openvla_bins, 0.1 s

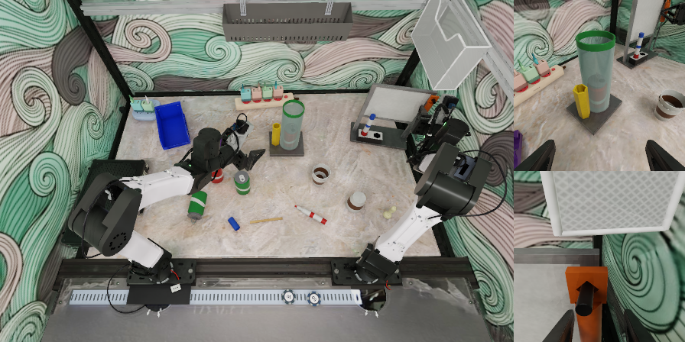R 566 -202 902, 20 -81 55, 98 16 -13, 44. L -11 -86 859, 73 -37 57, 64 66 -40, 80. Camera 876, -2 -51 -86

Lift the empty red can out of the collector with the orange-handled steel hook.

128 128 128 128 129 128 116 128 128 128 128 128 128 213
